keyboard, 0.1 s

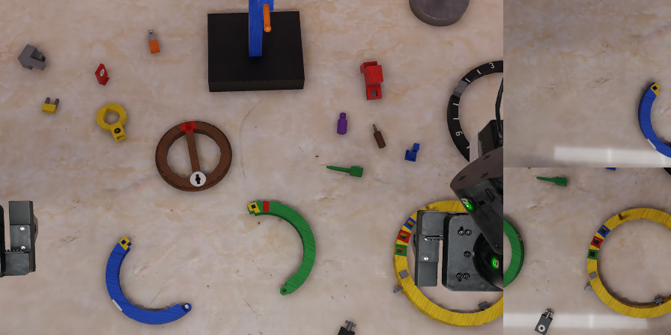R 216 589 169, -6 90 42, 100 7 1, 94. L -277 603 181, -3 91 42, 100 2 3, 94. Camera 845, 0 92 39, 100 0 0

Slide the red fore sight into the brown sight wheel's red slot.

L> a14 f2 w4 j1
